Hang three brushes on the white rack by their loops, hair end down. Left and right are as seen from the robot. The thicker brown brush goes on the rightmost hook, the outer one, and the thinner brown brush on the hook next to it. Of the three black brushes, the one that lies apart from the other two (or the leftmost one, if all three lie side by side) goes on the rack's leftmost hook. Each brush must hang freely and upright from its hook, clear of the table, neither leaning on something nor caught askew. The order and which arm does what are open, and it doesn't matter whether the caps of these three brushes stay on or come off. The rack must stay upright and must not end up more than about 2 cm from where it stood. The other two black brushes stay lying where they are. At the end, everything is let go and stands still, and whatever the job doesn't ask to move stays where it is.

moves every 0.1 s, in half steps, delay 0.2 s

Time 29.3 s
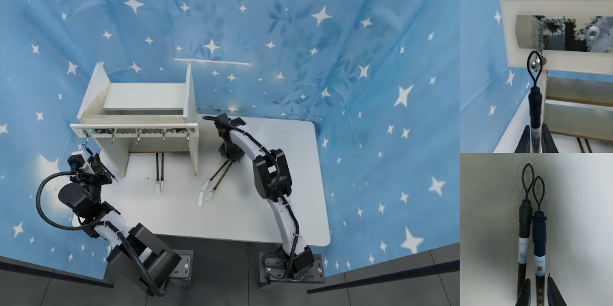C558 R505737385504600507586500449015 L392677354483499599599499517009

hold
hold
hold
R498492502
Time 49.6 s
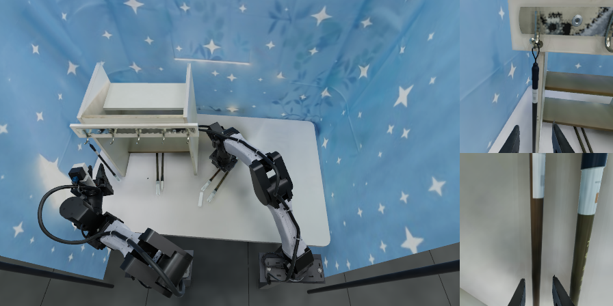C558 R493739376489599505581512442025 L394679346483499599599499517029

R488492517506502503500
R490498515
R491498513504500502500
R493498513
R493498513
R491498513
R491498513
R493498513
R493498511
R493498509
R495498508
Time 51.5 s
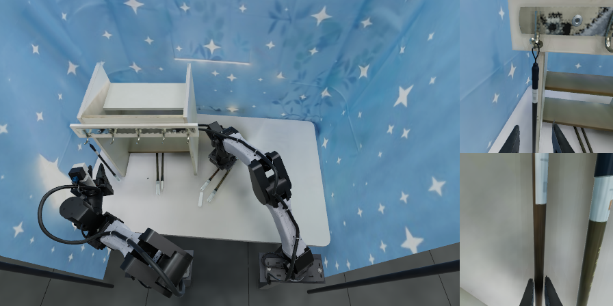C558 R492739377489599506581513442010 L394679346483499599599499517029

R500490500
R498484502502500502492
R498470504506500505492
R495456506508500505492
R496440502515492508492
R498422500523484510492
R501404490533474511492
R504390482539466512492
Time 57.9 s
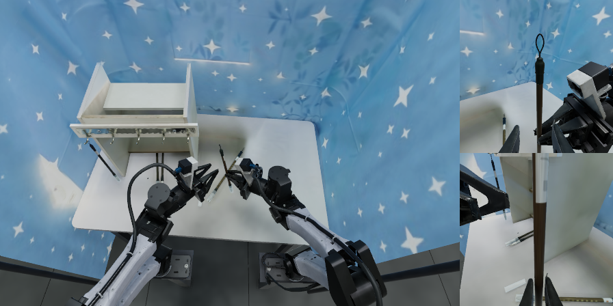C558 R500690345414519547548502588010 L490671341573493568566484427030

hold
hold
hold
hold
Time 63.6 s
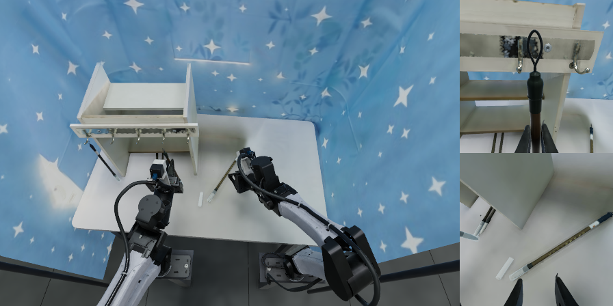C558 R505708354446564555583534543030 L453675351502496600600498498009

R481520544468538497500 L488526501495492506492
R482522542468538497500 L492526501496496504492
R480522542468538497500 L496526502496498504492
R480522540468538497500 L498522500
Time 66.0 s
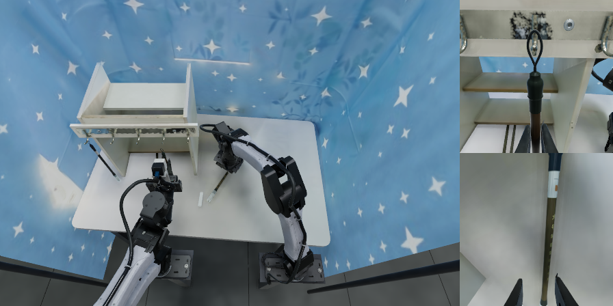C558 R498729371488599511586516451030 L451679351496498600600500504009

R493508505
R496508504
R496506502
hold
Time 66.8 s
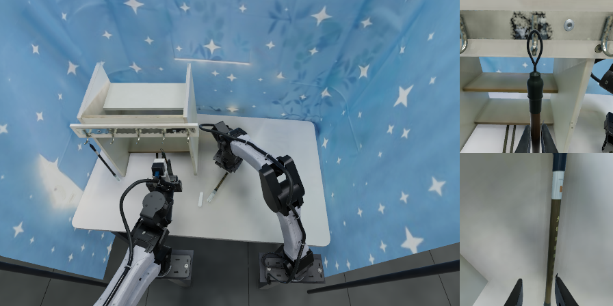C558 R497730372488599510585516450030 L451679351496498600600500504009

R504508496498502498500 L498504520
R505514494 L496508536
R507514495496502498500 L500518538494502501492
R509524491494502495500 L507522527492504503492
R509532489492502495500 L509506515498506502492
R509534489492502495500 L507498509
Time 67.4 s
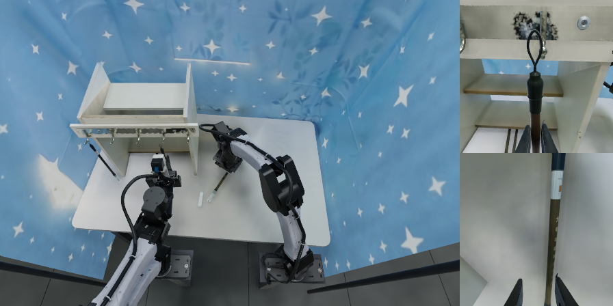C558 R497731371488599509585515450030 L449680356494498600600500506009

R509530489492500495500 L507500507
R509528489492500495500 L508502505
R509528489492500495500 L508502505
R509526491494500495500 L506500503
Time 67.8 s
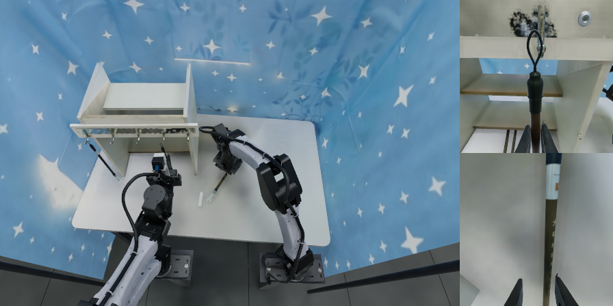C558 R498735371490599505585511449030 L449680357495498600600500505009

R509524491494500495500 L506502503
R507518493 L506500503
R507514493 L504500502
R507508495
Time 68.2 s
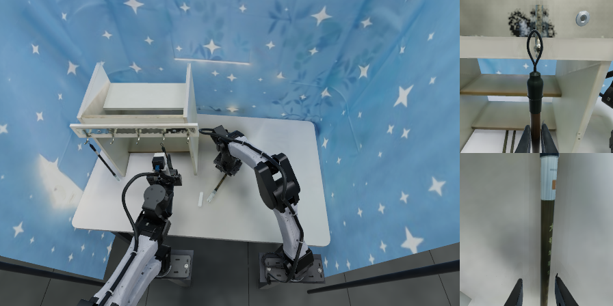C558 R498737370491600503585509448030 L450680357496498600600500504009

R507506495 L502496500
R507506495 L502496500
R507506495 L500496500
R507506495 L500496500
R507506495 L500496500
R505506494 L500496500
R505506494 L500496500
R504504496 L500496500
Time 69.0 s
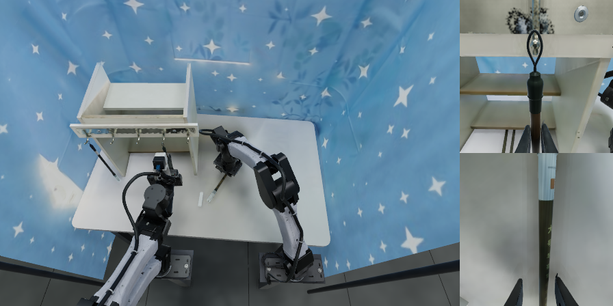C558 R498738370492600503585509448030 L450681357496499600600501504009

L500496500
L500496500
L500496500
L500496500
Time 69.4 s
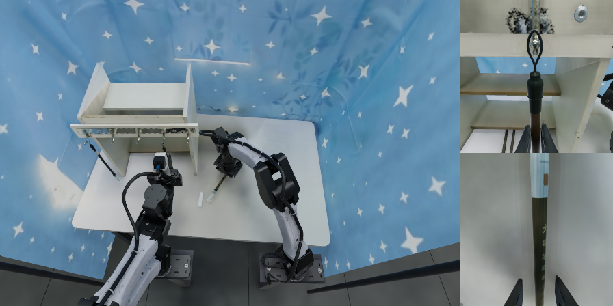C558 R499739369492600502585508448030 L450681357496498600600501504009

L500496504
L501496506
L501496508
L499496508
L499494508
L497494508
L497494508
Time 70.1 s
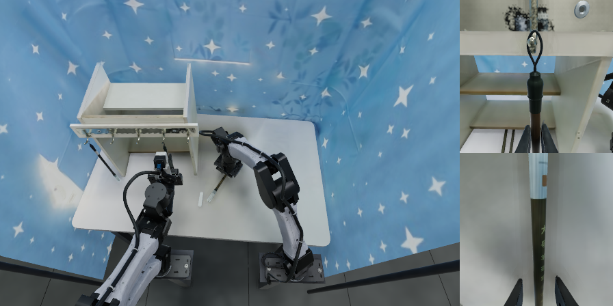C558 R499739369493600502585508448030 L450681358497499600600501503009

L497494508
L497494508
L497496508
L497496506
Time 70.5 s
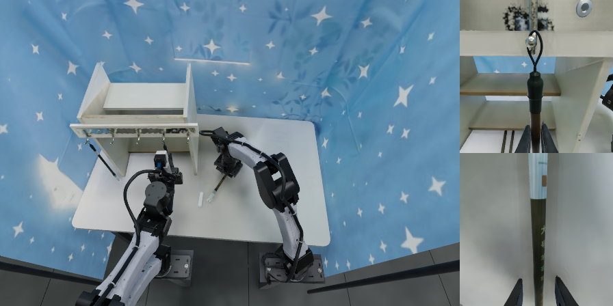C558 R499739369493600502585508448030 L450681359497499600600501503009

L498496504
L498494502
L498494502
L498496502
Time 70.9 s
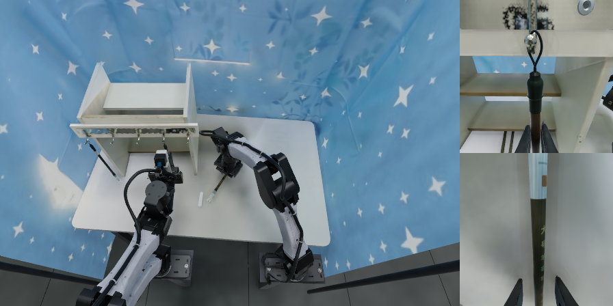C558 R499739369493600502585508448030 L450681360497499600600501503009

hold
hold
hold
hold
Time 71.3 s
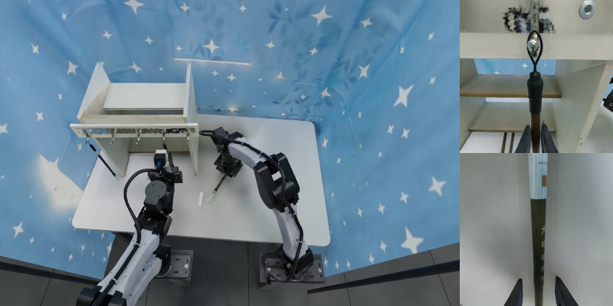C558 R499739369493600502585508448030 L450681360496498600600501504009

R500498500500500500471
R500498500500500500471
R500498502500500500490
R500498502500500502490
R500498502500500502490
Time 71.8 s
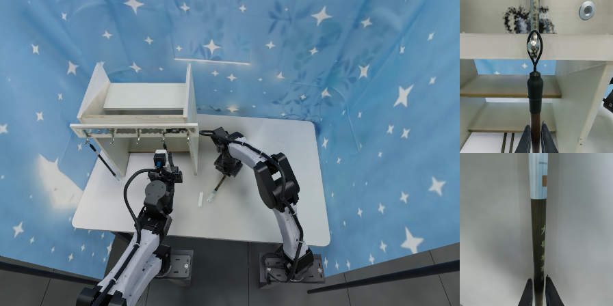C558 R499739369493600502585508448012 L450681360496498600600501504009

R498492504502500502490
R496484504504500502490
R493470505508500505490
R493458509509500507490
R493440505517492510490 L500502502
R494426501523484512490 L499504506
R492414497533474513490 L499510508
R493412493537466514490 L499514508
R493420487539460512490 L499516508
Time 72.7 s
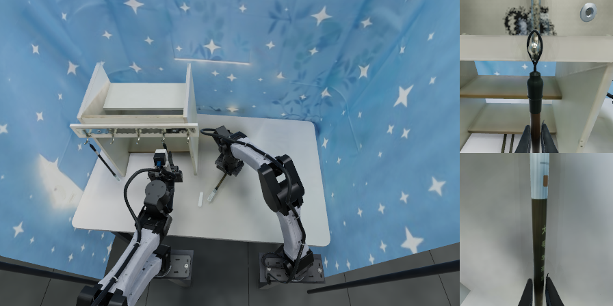C558 R499731369488599510587516453012 L450681361496498600600500504009

R496426483539458510490 L499518508
R496436479539458508490 L500520504
R494440477540458506490 L500518500
R490444477542458506490 L500516498
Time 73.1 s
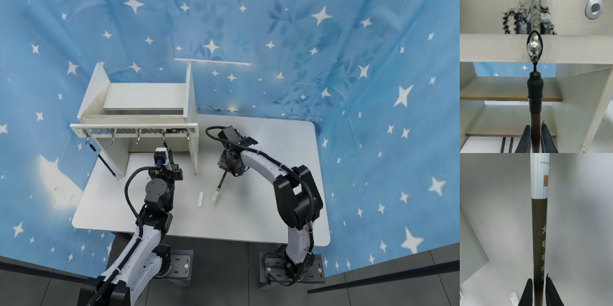C558 R500721367478594527591530472012 L450681362496497600600500504009

R489446475542458506490 L500514496
R487450471542458504490 L500514496
R487450471542458504490 L500514496
R485450468542456504490 L498514496496500500522
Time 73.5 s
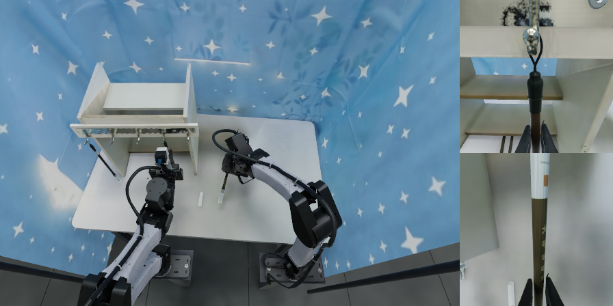C558 R501714364467584544593537498012 L450682363496498600600500504009

R483452468540456506490 L498514496496500500522
R483452466540456506490 L500512480496500500515
R481454466542456506490 L502514462
R483454466542456506490 L503506448
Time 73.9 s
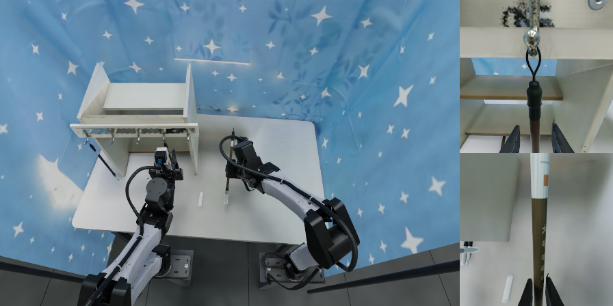C558 R502708361458573553590538519012 L450683362496499600600501504029

R485454466542456506490 L504502442
R486454464542456506490 L523496448500512496500
R488454465542458506490 L543490454501526492500
R488456465542458504490 L564484464499538490500
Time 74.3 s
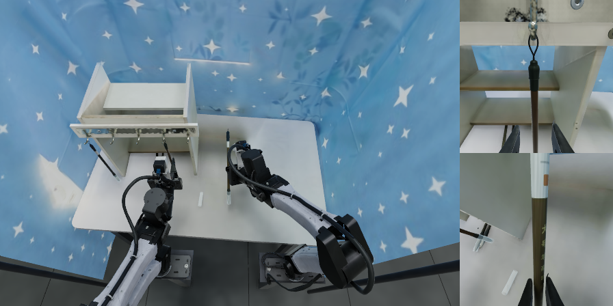C558 R501703357445559559583534544012 L451682352499498600600500501029

R488456465542458504490 L582472468501546486500
R487468473532468503490 L569470479501536488500
R487468471532468505490 L571454479503538486500
R487464469534466505490 L575448478503540486500
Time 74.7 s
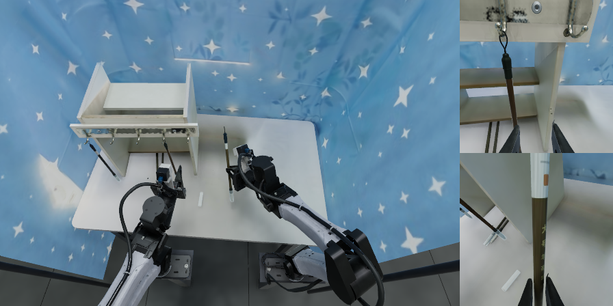C558 R501697353433545559573525563012 L461682347519500598598497481029

R489468471528470505490 L564454480503534488500
R487464469532468505490 L569454479501536488500
R487464467534466505490 L577458478499540488500
R489470469530470505490 L566462481499534490500
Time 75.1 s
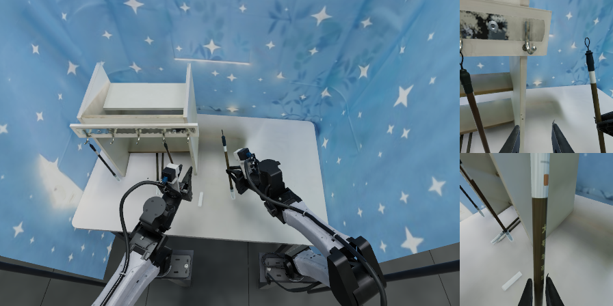C558 R501694351425534557565517574012 L471677344536498593593493464029

R489470469528470505490 L562464480499532490500
R489470469528472505490 L558460482499530490500
R491470471528474505490 L558458484499530488500
R489474471524476504490 L548460485501526490500
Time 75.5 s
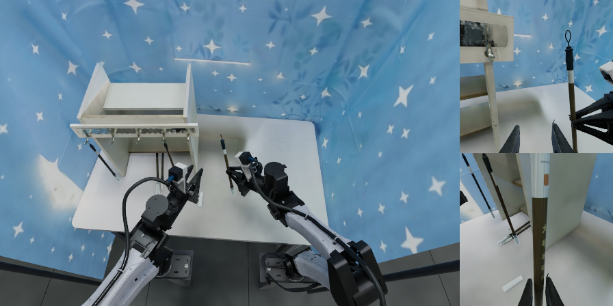C558 R501690348419525553556508582012 L480674342550498587586489450029

R490482477516482502490 L541466488501524490500
R492486481510486501490 L537468492501524490500
R493486487508490501490 L535470496501522492500
R495488489506492501490 L533472495499520492500
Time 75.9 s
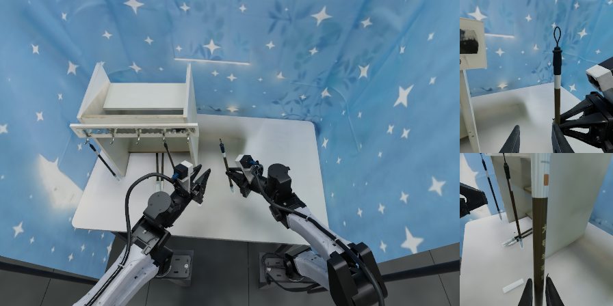C558 R500689347416522550552504586012 L485672341558497581580487442029

R495488489506492503490 L526470497501516492500
R495488489506492503490 L522468498501516492500
R495490491504494502490 L522470500501516492500
R497492494 L516472500501512492500
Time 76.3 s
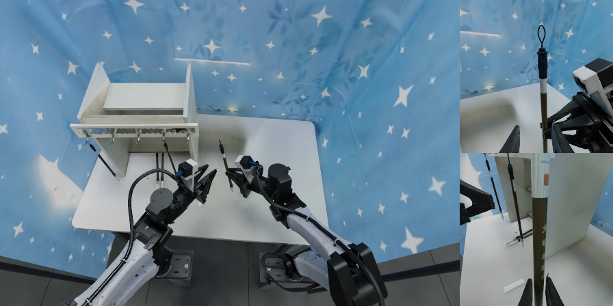C558 R500688346415521548549503587012 L489671341566497575574485435029

R498494498 L512474499501508494500
L506474499503504494500
L502472500503502494500
L502474500
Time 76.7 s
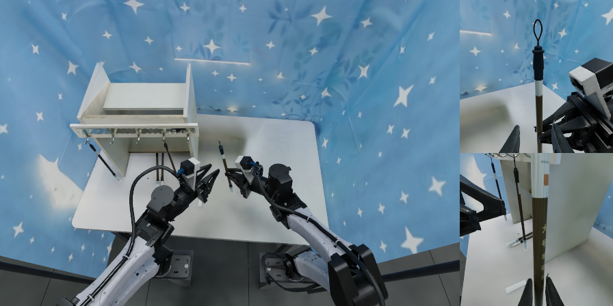C558 R500688345414520547548502588012 L491671341568496573571484432029

L502476502
L500482502
L500490502
L500494500
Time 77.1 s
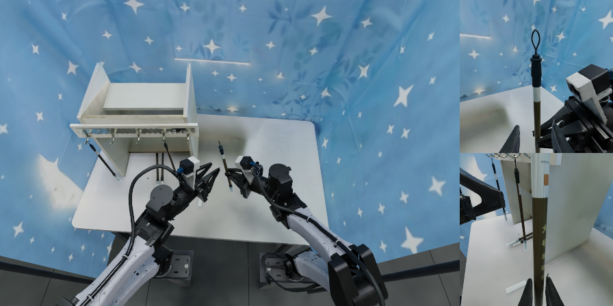C558 R500688345414520547548502588012 L491668341569494572571483432029

hold
hold
hold
L511498513
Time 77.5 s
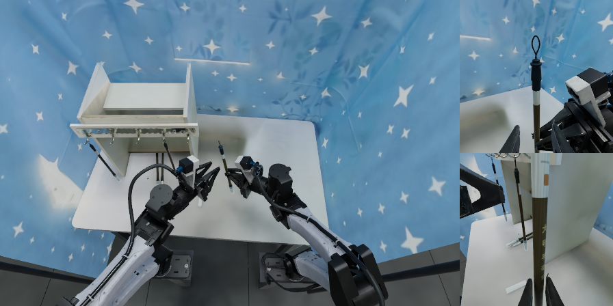C558 R500688345414520547548502588012 L491668341569494572571482431029

L520496522
L520502520498500500500
L518504516
L517500514
L517498514
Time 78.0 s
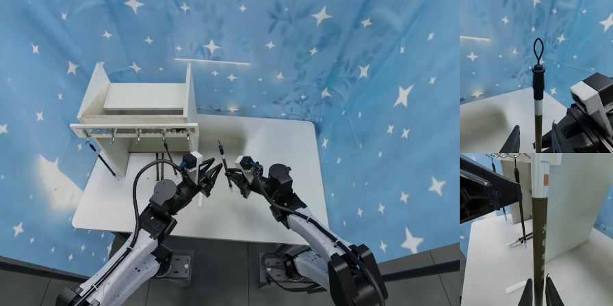C558 R500688345414520547548502588012 L494667345569494572570482431029

L515500512
L513498509
L513496509
L513498509
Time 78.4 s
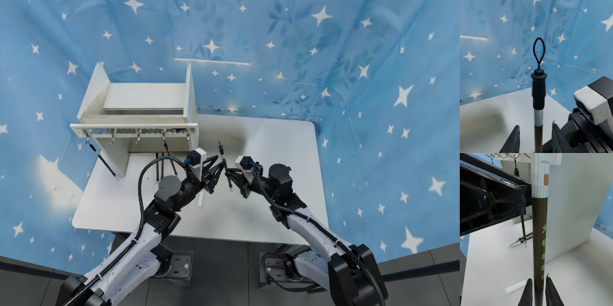C558 R500688345414520547548502588012 L496667347569494572570482431029

L511498509
L508498505
L506498501
L502496496
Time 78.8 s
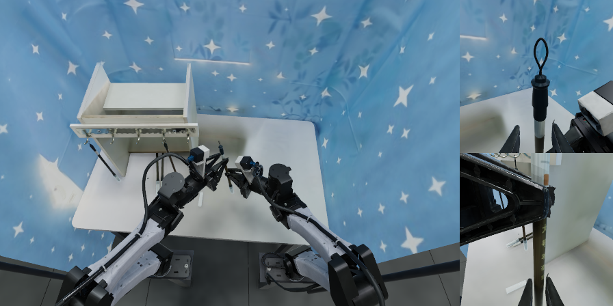C558 R500688345414520547548502588012 L498669349569496572571482431029

L502496498
L502498498
L502498498
hold
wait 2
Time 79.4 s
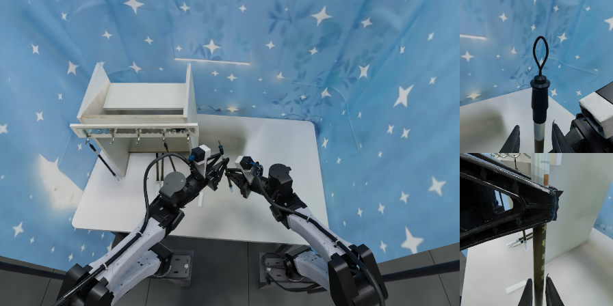C558 R500688345414520547548502588012 L498668349569495572571482431029

hold
L500500498500500500471
L500500498500500500471
L498500500500500500491
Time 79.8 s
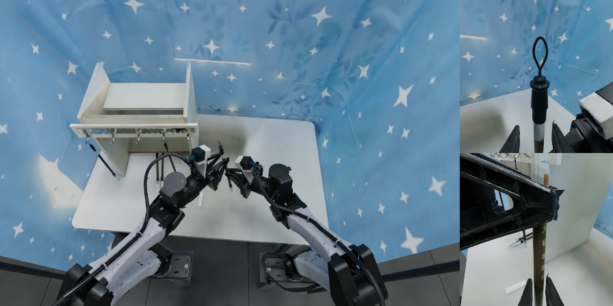C558 R500688345414520547548502588012 L499668349569495572570482431010

L496502502500498500491
L498502502500498500491
R500500500502500500520
R500500500502500500520
R500502498500500500515
R500506498
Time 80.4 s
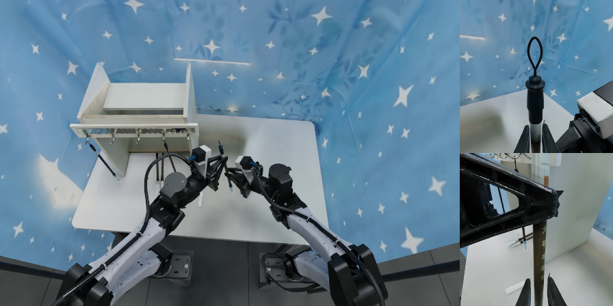C558 R499687345414519547548501588030 L498668349568495573571482432010

R500506498
R500504498
R513504489
R528504483
R545504472 L490506497500494502491
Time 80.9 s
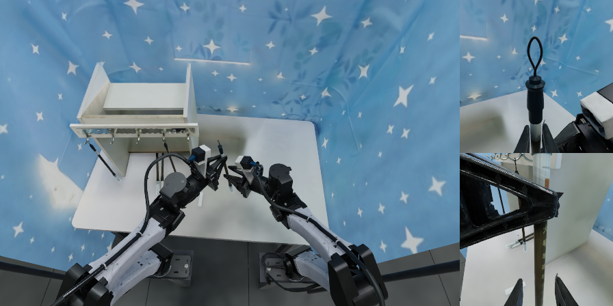C558 R501687345414519548549502587030 L498668349568495573571482432010

R550506463 L482510498500488504491
R530506467500494498500 L464518498501474508491
R509506475500492498500 L452534499499462512491
R498508484500492498500 L442542500499454514491
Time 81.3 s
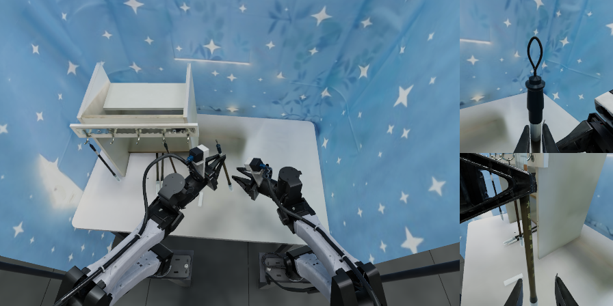C558 R508686342415519550551502586030 L495667348563493577575483437010

R499510488500494500500 L433540505500448516491
R499510490 L427540507500446516491
R499510490 L425542508500444518491
R499504494 L425542506498444520491
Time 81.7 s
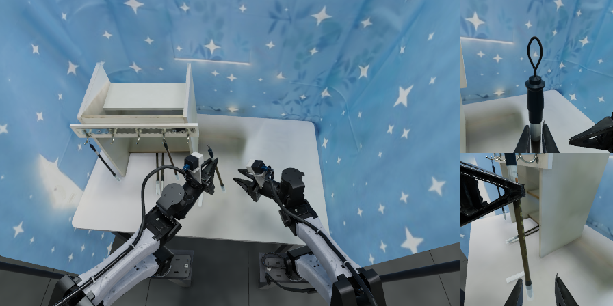C558 R508687342415519548550502587030 L488669347548494588587486452010

R500500496 L423542506496444520491
L427540509496446520491
L435542509496452518491
L447540509496458518491
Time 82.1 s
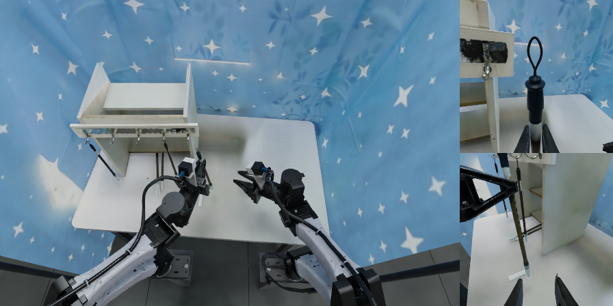C558 R508687341414519547548502588030 L478672348524494597597491475010

L462536514494468516491
L474532517492476515491
L482530516493482513491
L486524517495484512491
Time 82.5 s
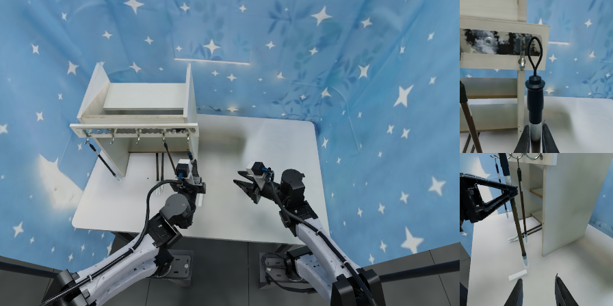C558 R508687341414519547548502588030 L472675350507496600600495492010

L484520516497484510491
L484520516497486510491
L484518514497488510491
L487516509495492510491
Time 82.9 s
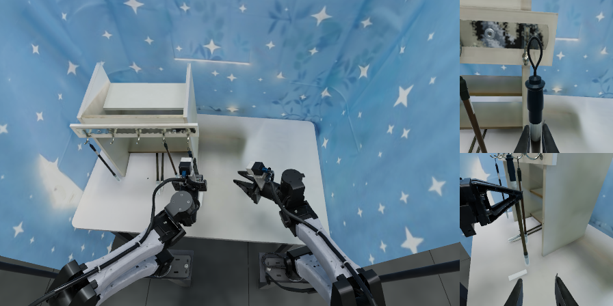C558 R508687341414519547548502588030 L472677352501496600600497499010

L489514505495494508491
L492512503495496508491
L494512503495496508491
L494512503495496508491
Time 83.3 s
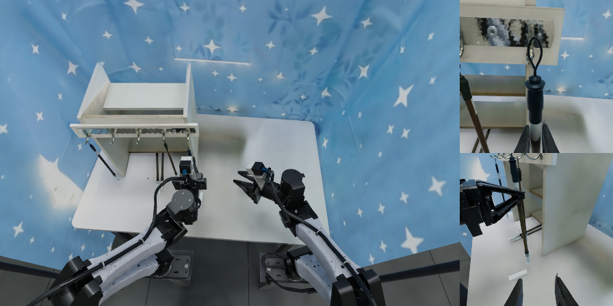C558 R508687341414519547548502588030 L471677353499496600600498501010

L494508501497496506491
L496506502
L498504502
hold
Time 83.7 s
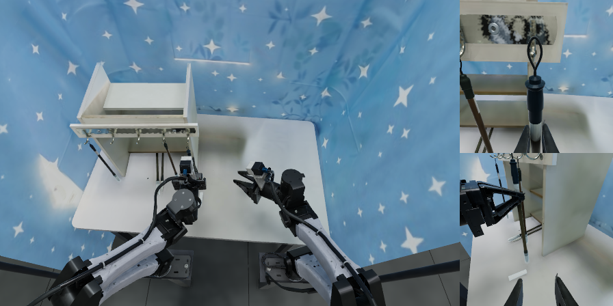C558 R508687341414519547548502588030 L470678353498498600600500502010

hold
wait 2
L499504508
L499504514
L500504516
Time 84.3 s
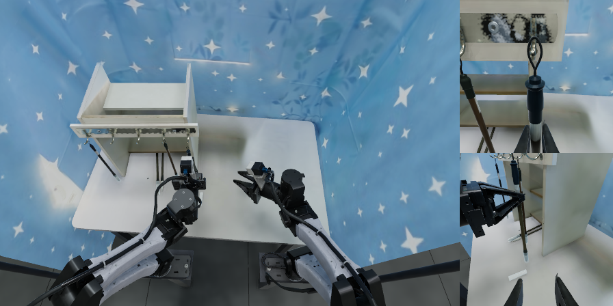C558 R508687341414519547548502588030 L469679354496499600600502504010

L504498517
L506496517502506496491
L509494511502506496491
L509488509505508494491
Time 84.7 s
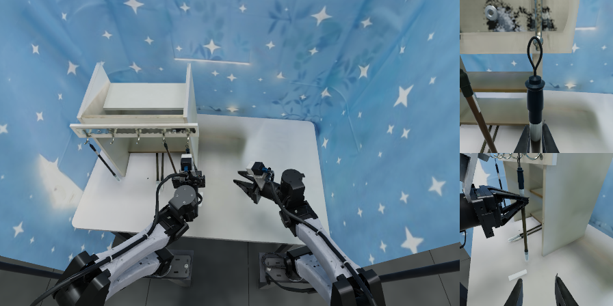C558 R508687341414519547548502588030 L468682356494501600600503506010

L509486509505506494491
L509486507505506494491
L512486505505506494491
L510482503507506495491
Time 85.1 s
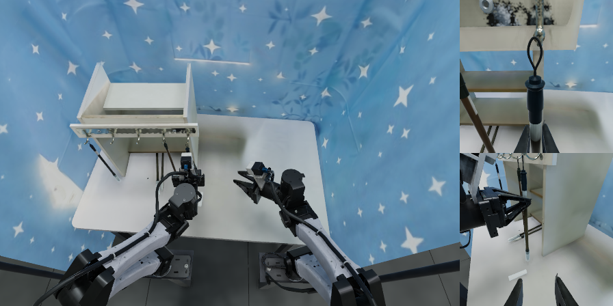C558 R508687341414519547548502588030 L468683358495501600600504505010

L510482503507506495491
L508484501505504494491
L508486501504504496491
L508488501504504496491
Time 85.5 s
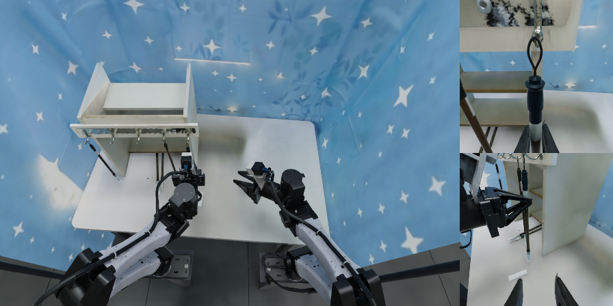C558 R508687341414519547548502588030 L468682358495500600600503505010

L506488501
L506494501
L504494500
L502494500
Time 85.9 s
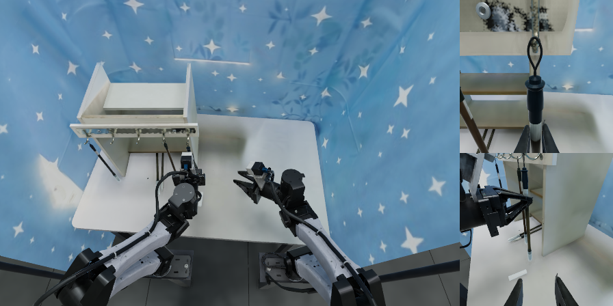C558 R508687341414519547548502588030 L469681358497499600600502503010

L502496500
hold
hold
hold
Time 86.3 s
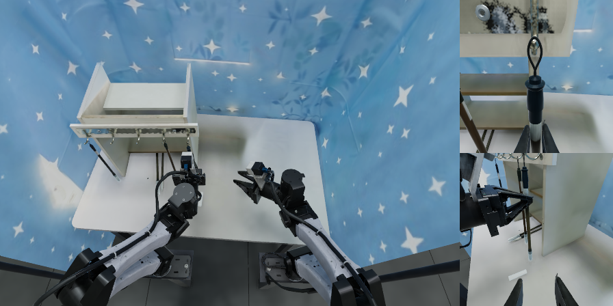C558 R508687341414519547548502588030 L469681358497499600600501503010

hold
L500496500
L500492500
L500492498
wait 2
L496500498
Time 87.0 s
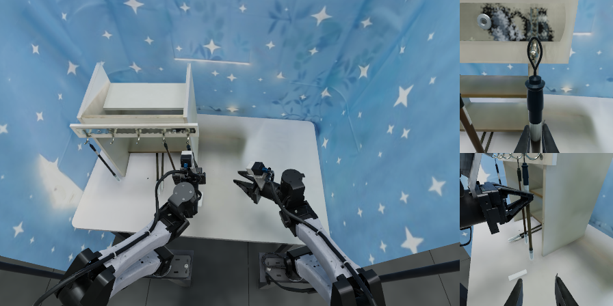C558 R508687341414519547548502588030 L469680358497498600600501503010

L496500498
hold
hold
hold
